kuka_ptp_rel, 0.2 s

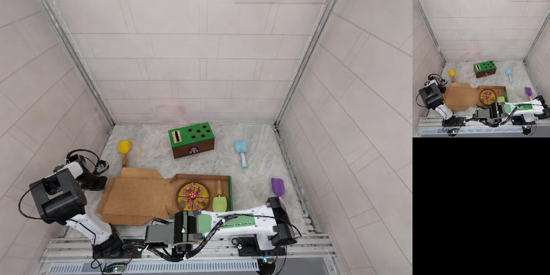R joints 93 96 91 -78 5 1, -2 18 179, 10 12 -99, -100 -1 -10, 48. L joints 35 101 60 -43 5 37, 274 472 21, 13 -2 -99, 6 100 -1, 0. Camera -122 -58 893, 64 -2 -77, -2 -100 1

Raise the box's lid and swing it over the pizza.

R: PTP_REL {A1 1.51, A2 1.09, A3 1.33, A4 -1.17, A5 0.72, A6 1.03}
R: GRIP(48.3)
L: PTP_REL {A1 0.00, A2 -0.15, A3 0.05, A4 -0.05, A5 -0.06, A6 -0.09}
